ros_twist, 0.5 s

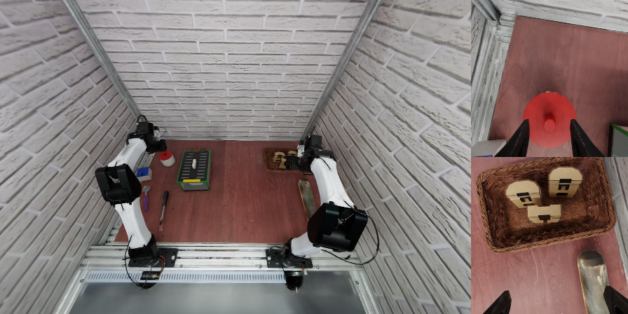R 386 -383 190, 45 -8 -89, -16 -99 1, 94. L 553 401 134, 53 10 -84, 18 -98 0, 44. Camera -52 -55 810, 62 -1 -78, 0 -100 1

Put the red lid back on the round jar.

right_twist: {linear: {x: 0.000, y: 0.000, z: 0.000}, angular: {x: 0.00, y: 0.00, z: 0.00}}
right_gripper: {position: 0.095}
left_twist: {linear: {x: -0.079, y: -0.014, z: 0.061}, angular: {x: 0.01, y: -0.03, z: 0.00}}
left_gripper: {position: 0.044}
